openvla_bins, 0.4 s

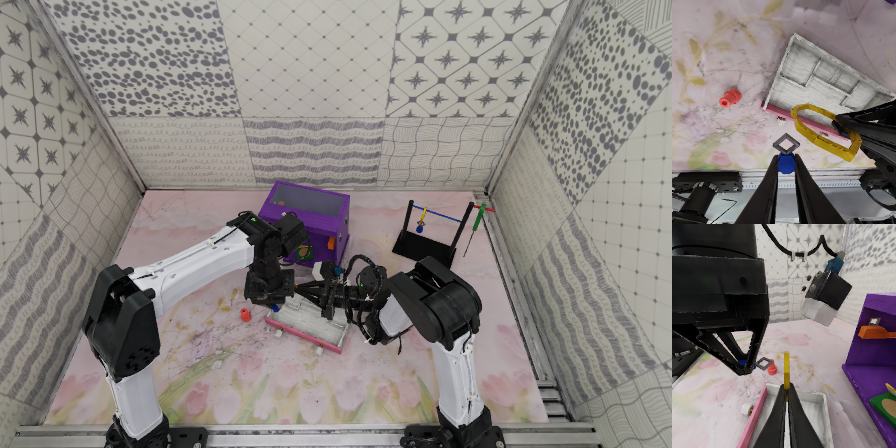R -84 155 861, -98 -12 14, 18 -73 66, 4. L -137 180 824, 3 67 74, 100 -4 0, 17. Camera 884, 1 -63 -78

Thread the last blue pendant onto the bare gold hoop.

128 133 125 128 122 121 0 128 128 128 128 128 128 34
